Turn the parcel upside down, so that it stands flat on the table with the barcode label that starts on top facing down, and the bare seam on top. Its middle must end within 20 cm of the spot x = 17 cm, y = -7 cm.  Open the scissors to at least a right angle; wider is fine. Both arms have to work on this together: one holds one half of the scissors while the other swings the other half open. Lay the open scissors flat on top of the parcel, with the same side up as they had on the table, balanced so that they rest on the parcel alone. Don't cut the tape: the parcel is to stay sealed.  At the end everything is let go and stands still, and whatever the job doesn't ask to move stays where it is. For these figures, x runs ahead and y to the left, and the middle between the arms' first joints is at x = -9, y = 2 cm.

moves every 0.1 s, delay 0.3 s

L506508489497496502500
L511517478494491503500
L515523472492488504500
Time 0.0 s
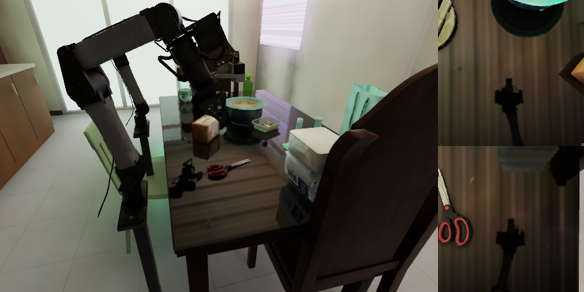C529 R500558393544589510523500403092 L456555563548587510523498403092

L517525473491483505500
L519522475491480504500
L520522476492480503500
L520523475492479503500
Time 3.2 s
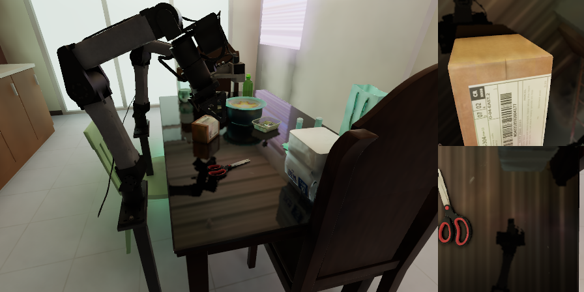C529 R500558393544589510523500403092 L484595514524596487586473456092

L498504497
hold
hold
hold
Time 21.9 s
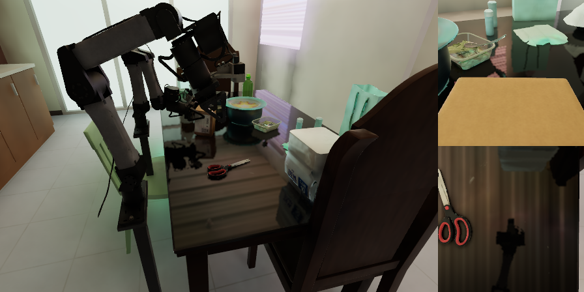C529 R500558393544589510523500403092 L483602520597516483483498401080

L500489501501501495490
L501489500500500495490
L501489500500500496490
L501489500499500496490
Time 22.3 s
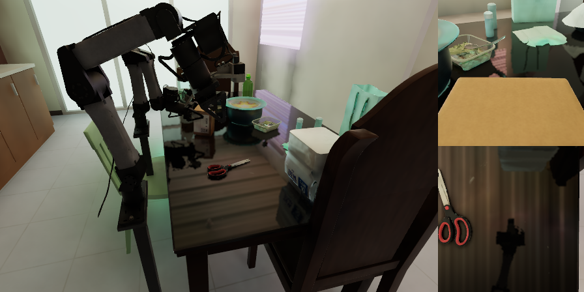C529 R500558393544589510523500403092 L482602521597515482482500402080

L502490500499500496490
L502490500499500496490
L502490500499499496490
L502490500499499496490
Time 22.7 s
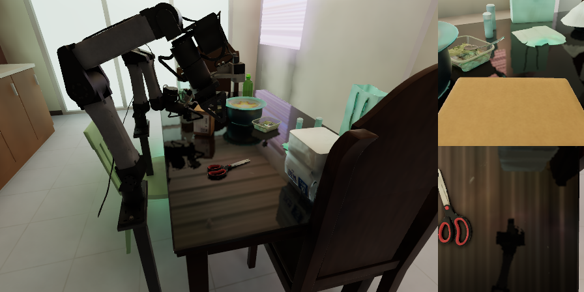C529 R500558393544589510523500403092 L482602521597514482481501402080

L501491500498500497490
L501491499498500497490
L501491499498500497490
L501491499498500497490
L501492499498500497490
L501494499
L501497499
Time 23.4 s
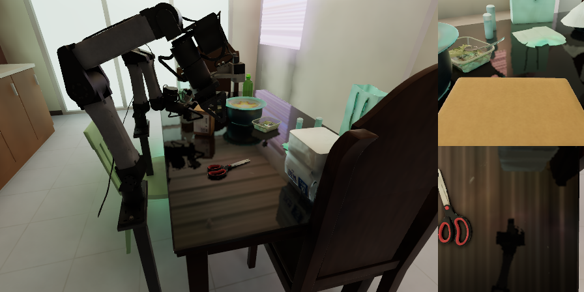C529 R500558393544589510523500403092 L482602521597514482481501402080

hold
hold
hold
hold
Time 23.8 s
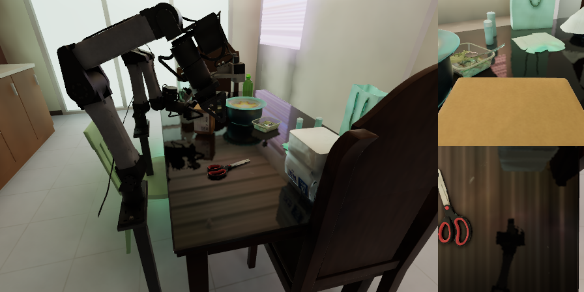C529 R500558393544589510523500403092 L482600521598511482481501402080

L501506500
L501510500
L501511500
L500512501
L499507501
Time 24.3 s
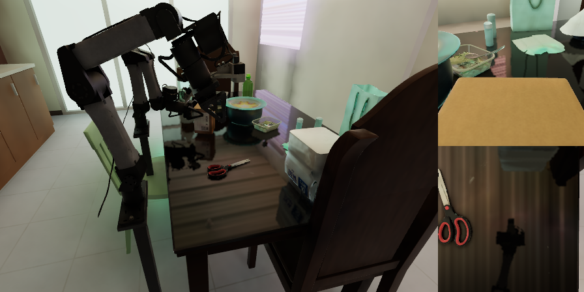C529 R500558393544589510523500403092 L482599521598510481481500402080

L499506501501500502514
L498509500501500503513
L498510500501500503510
L498513500501500505500
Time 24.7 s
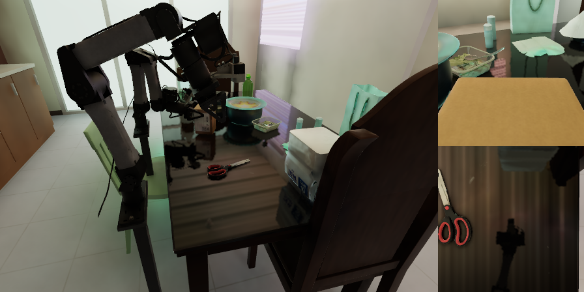C529 R500558393544589510523500403092 L482600521598509481481500402081

L498517501502500506500
L498518501502500507500
L498518501503500514500
L497516501504500520500
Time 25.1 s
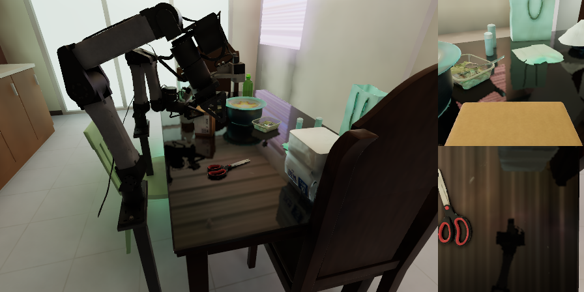C529 R500558393544589510523500403092 L483598521598505481481500402092

L498512500505500525500
L500510499505500527500
L498522500506500533500
L494531502507500537500
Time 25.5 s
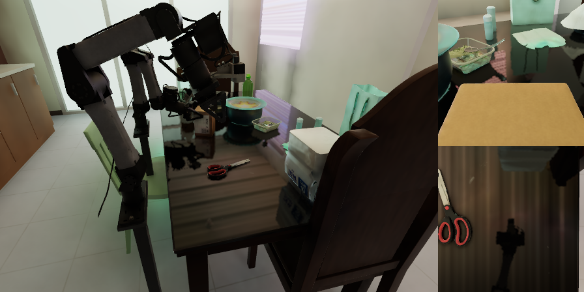C529 R500558393544589510523500403092 L482600521597515482482500402092

L490531502507500537500
L488525501506501535500
L487520501506501534500
L487516502506501533500
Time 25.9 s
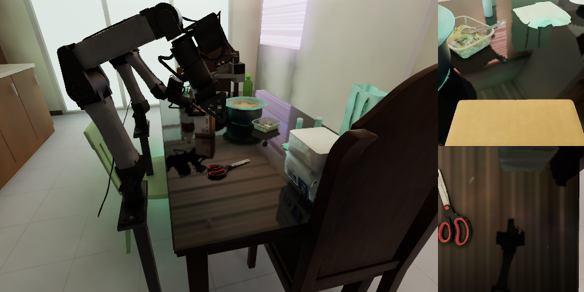C529 R500558393544589510523500403092 L485599521592537483482501402092

L487517502506501533500
L486519502506501534500
L485518502506501534500
L484515503505501534500
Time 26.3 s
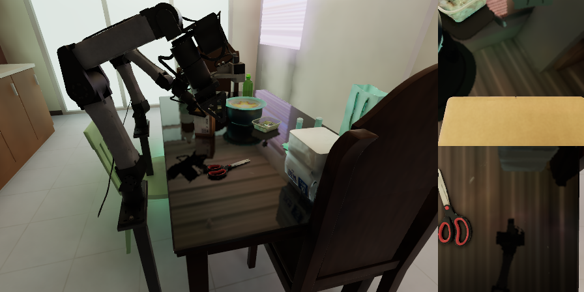C529 R500558393544589510523500403092 L485601520579560486482501402092

L483513503505500533500
L482512503505500533500
L480511503505501533500
L479509504505500534500
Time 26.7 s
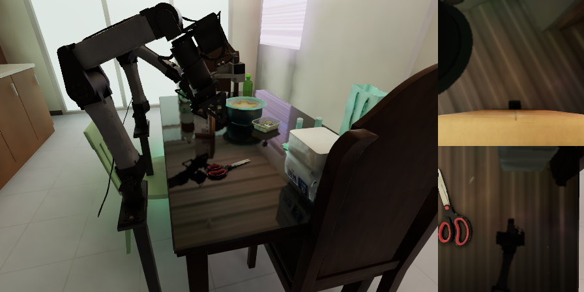C529 R500558393544589510523500403092 L487603520560580490482502402092

L477507504505500534500
L476505504505500535500
L474504505505500535500
L472503506504500536500
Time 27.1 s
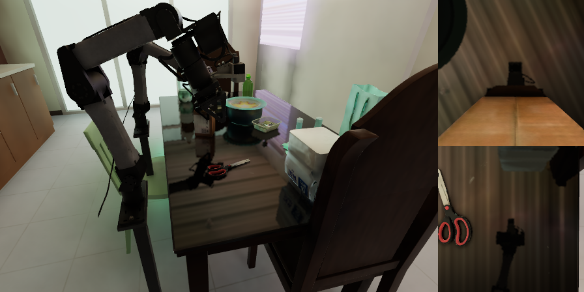C529 R500558393544589510523500403092 L489605520538592495482502402092

L469502506504500534500
L466500506504500533500
L465499506503500526500
L467498506501500520500
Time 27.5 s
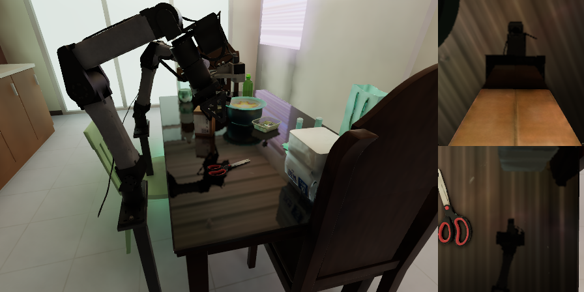C529 R500558393544589510523500403092 L492605519516599499482502402092

L469497505501500516500
L475497504500500513500
L479497503500500511500
L481498503500500510500
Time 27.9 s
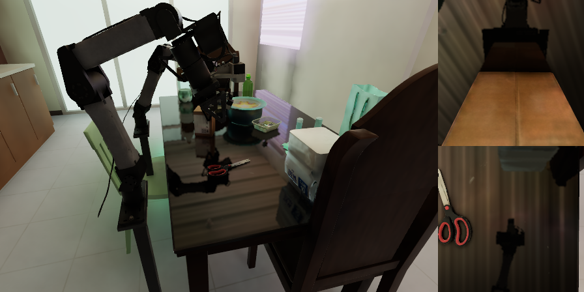C529 R500558393544589510523500403092 L489606520500600502482502402092

L482498503500500509500
L485499503500501508500
L487499502500501506500
L491500501500501504500
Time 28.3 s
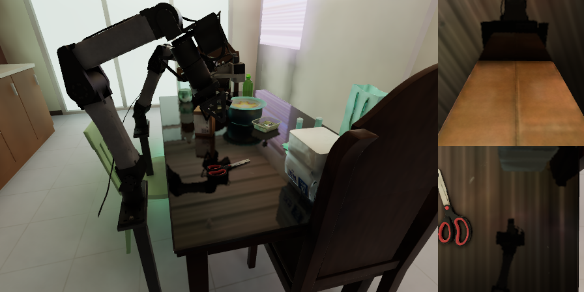C529 R500558393544589510523500403092 L487606520496600502482502402092

L494500500
L497500500
hold
hold
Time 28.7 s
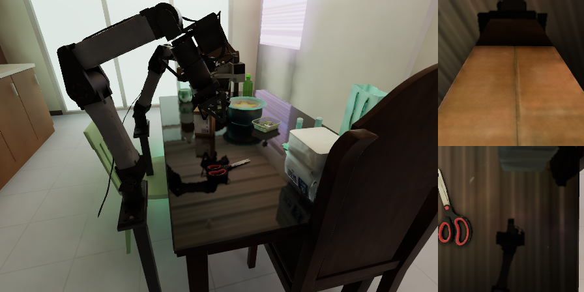C529 R500558393544589510523500403092 L484605521491600502482500402092

hold
L500500500500500500478
L500500500500500500478
L500500501500500500486
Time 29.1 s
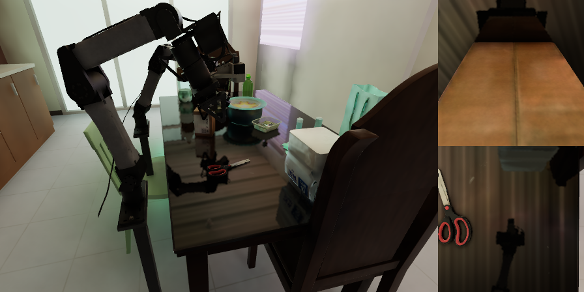C529 R500558393544589510523500403092 L484605521490599502481500402092

L500500501501500500490
L500500501501500500490
L500500501501500500490
L501488501500500497490
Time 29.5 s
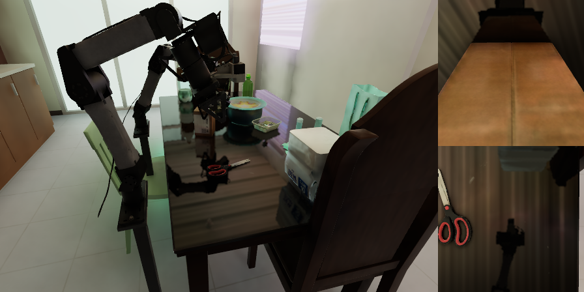C529 R500558393544589510523500403092 L483605520490599501482500402080

L501475500499500494490
L501470495498499486490
L501465491497498479490
L502460483495497471490
L507458475494497466490
L514461465494497463490
L518464461494496463490
L520467459494494462490
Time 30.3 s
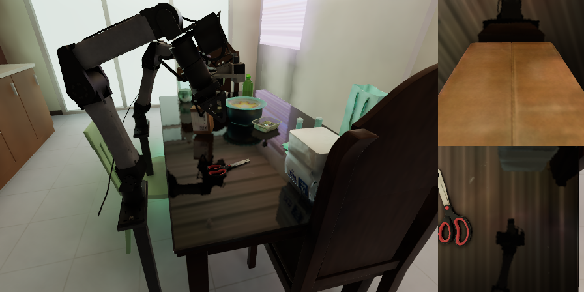C529 R500558393544589510523500403092 L480600520500600500482500402080

L522465458493492461490
L523464455492492460490
L525461453491491458490
L526462452490491457490
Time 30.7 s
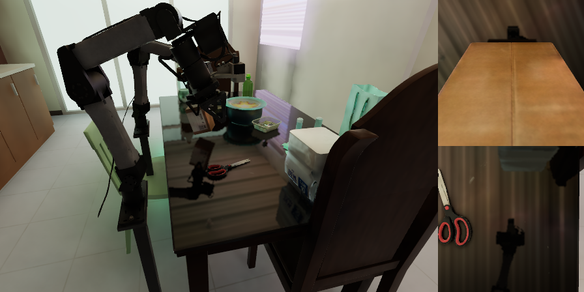C529 R500558393544589510523500403092 L476596509523597497480501402080

L525463452489490456490
L526464453488490455490
L526464453486490455490
L527462455484489454490
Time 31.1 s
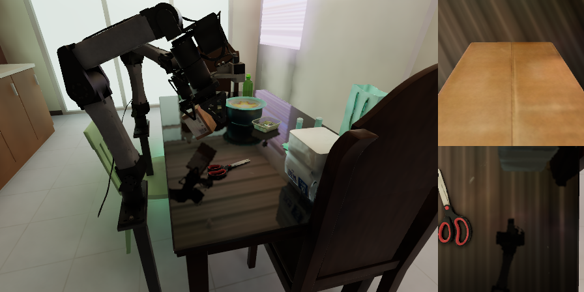C529 R500558393544589510523500403092 L475596495545589496480506402080

L527461456483489453490
L526462459482489453490
L525466462482490454490
L523471469482490455490
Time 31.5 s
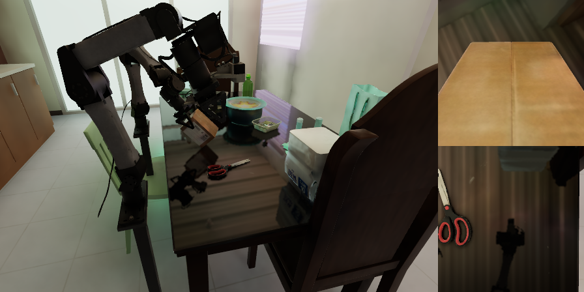C529 R500558393544589510523500403092 L474600483566575496481512403080

L521471474482490455490
L518468481481492455490
L515469486481494456490
L511467491482494463490
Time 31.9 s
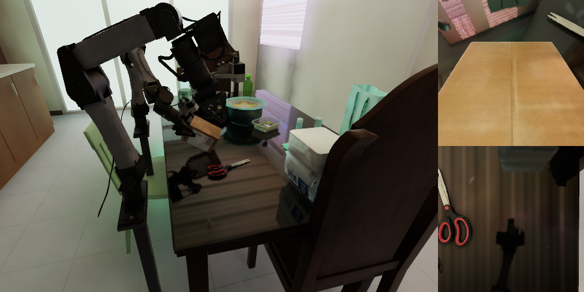C529 R500558393544589510523500403092 L476605474585552495485514402080

L508464493482495470490
L505469495483495476490
L503475496483496482490
L502481496483496485490
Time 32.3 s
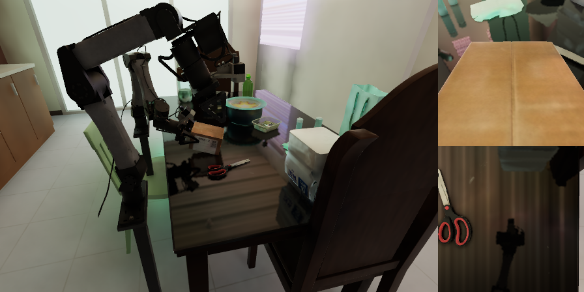C529 R500558393544589510523500403092 L479610471595529494489515402080

L501484497484496487490
L500486497486497488490
L499488498488497490490
L498490498490498491490
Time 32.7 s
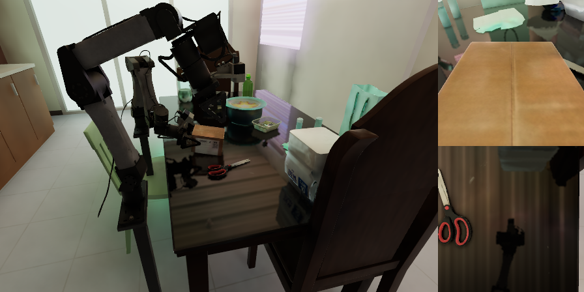C529 R500558393544589510523500403092 L480612470598520494491512401080

L497491498491498493490
L497491498492499493490
L497493499493499494490
L497495499493499495490
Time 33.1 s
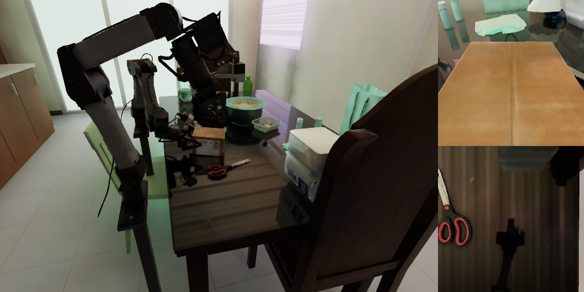C529 R500558393544589510523500403092 L481614470599516495493508401080

L497497498494499495490
L497496498494499496490
L497495499495499496490
L497494499496500496490
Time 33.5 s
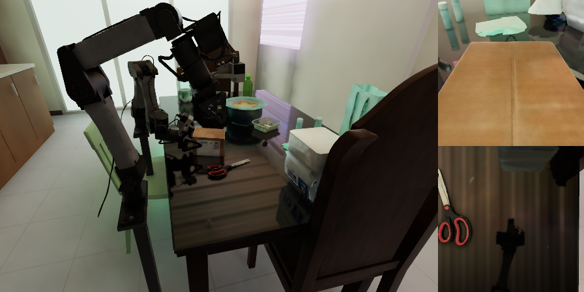C529 R500558393544589510523500403092 L481614470599514495494506400080

L497494498496500497490
L497494498496500497490
L497494498496500497490
L497494498496500497490
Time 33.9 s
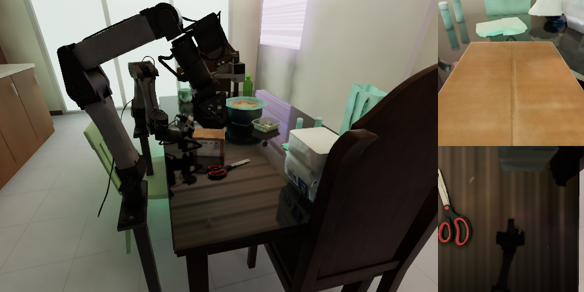C529 R500558393544589510523500403092 L481615470599513495494505400080

L497494499496500497490
L497493499497500497490
L498494499497500498490
L500494499
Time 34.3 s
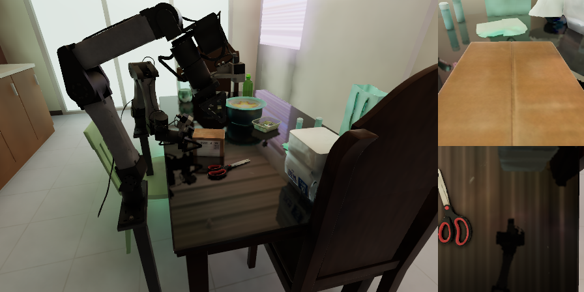C529 R500558393544589510523500403092 L481615470599512495495504400080

L501494499
L501495500
L501495500
L501495500
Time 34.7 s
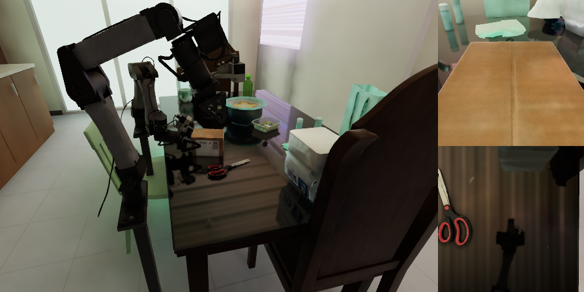C529 R500558393544589510523500403092 L480615470599512495494504400080

L501495500
L501495500
L501495500
L501496500
L501496500
L501497500
L501497500
L501497500
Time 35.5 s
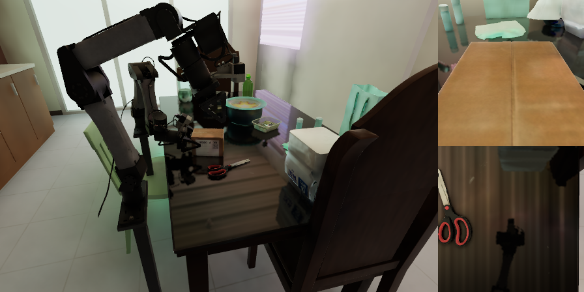C529 R500558393544589510523500403092 L480614470599511495494503400080

L501497500
L501498500
R499514506500499501500 L501501500
R499527513499498502500 L501505500
R499536517499498503500 L501508500
R501534518499499500496 L501509500
R503530517499501498500 L500510500
R504529516499501497500 L501508500
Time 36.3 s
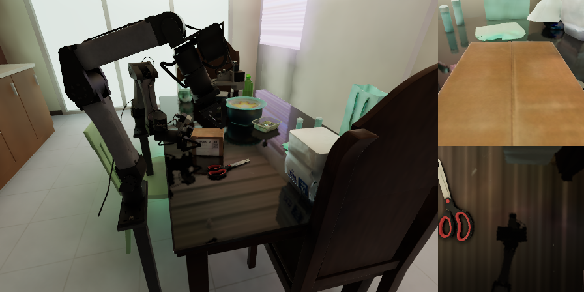C529 R499565396538592511526501403092 L480614470599510495494502400080

R505529517499501497479 L501507500501500501514
R506531517499502497479 L501507500501500501513
R506530517499502497489 L500508500502500501510
R506530517499502497479 L500505499503500502500
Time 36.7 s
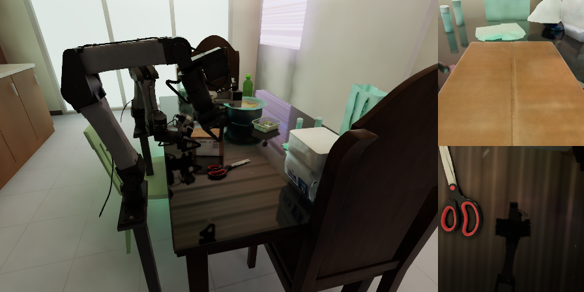C529 R497578403533594512530501405084 L480614470599510495495501400082

R506531517500502497479 L500501500504500503500
R506532517500502498489 L500496500504501503500
R506535517499502499479 L500486500504501503500
R507537518499501499479 L499474500504501502500
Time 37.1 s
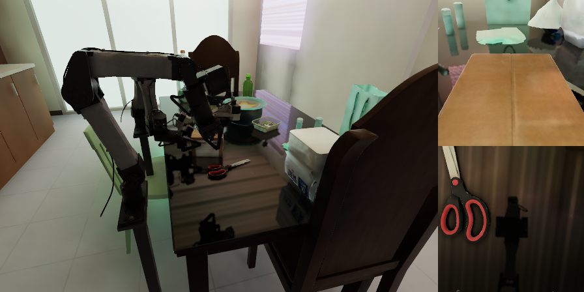C529 R496590409530595511533501406053 L480613470600508495495499400092

R507539518499501500489 L499468500503501502500
R506540516499501500500 L499465500504501503500
R507540514499501500500 L499466501506501504500
R507540513 L499467500507501504500
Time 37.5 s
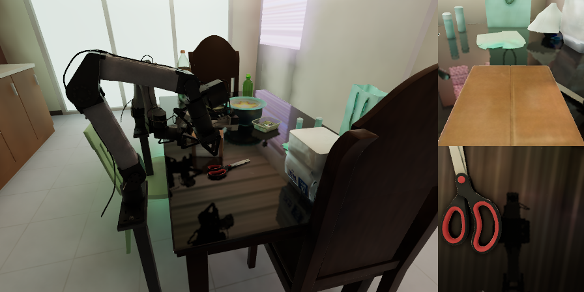C529 R495601415528595511535501406027 L480608469600507495495498400092

R507527508 L498471500507508505500
R507513504499502498500 L497478500508515506500
R507503501500502497500 L493483502509522507500
R504502500 L489490505511526507500
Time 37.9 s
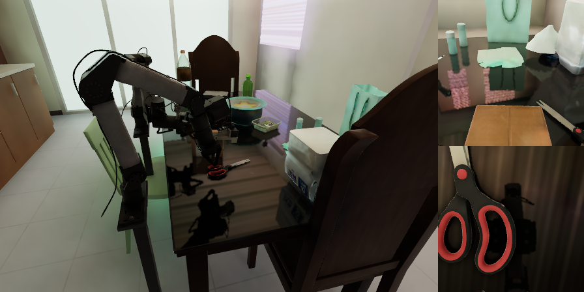C529 R495614419524596511537501407027 L481594469600505495496496400092

R502503499 L482500507512528508487
R501503498 L477507506512530508487
R500504498 L475511504511530508478
R499504498 L476513503510528507485
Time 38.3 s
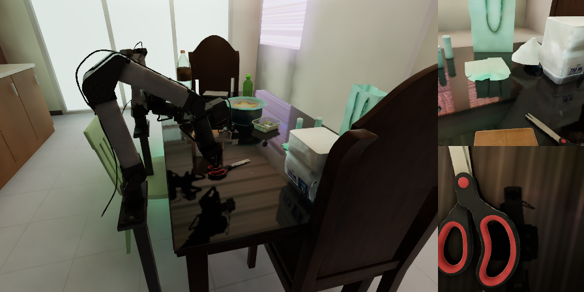C529 R496615420527596512537501407027 L480582472598505481481495402089

R498504499 L477514500510525507493
R499502500 L481516497509519506500
L482515497508517506485
L483514499508515506485
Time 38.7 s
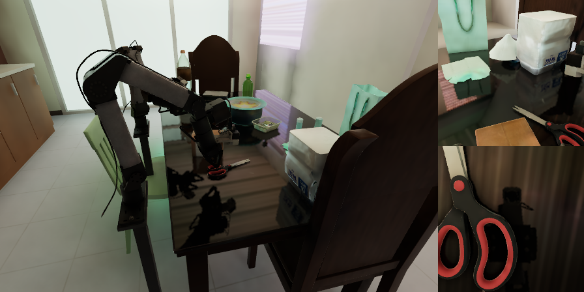C529 R497616420527596511535500406027 L475579476592509461461497408065

L484512503507515505492
L484509503506514505500
L484511503506514505500
L483513502506514505500
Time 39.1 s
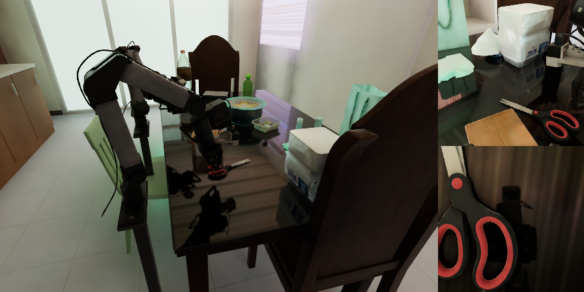C529 R497616420527596510535500406027 L472579476586511450450499413051

L485514501506511505500
L487515499506509505500
L489515499505507504500
L490513500505506503500
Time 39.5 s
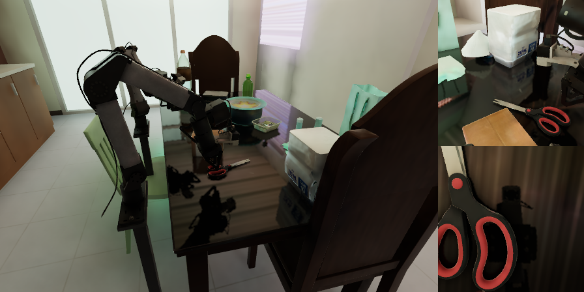C529 R497616420527596510535500406027 L471577477582512444444499417051

L491512501504505503500
L492512501504505503500
L493510501504504503500
L495507501503503502500
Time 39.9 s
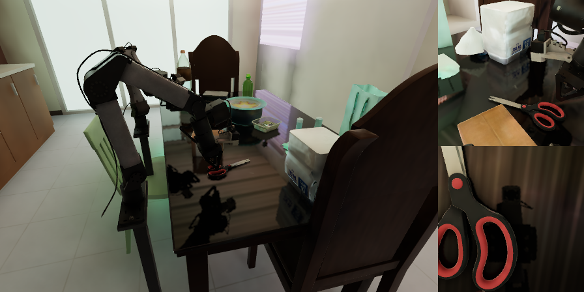C529 R497616420527596510535500406027 L470578477580514441441499419051

L497504500
L499503501
hold
hold
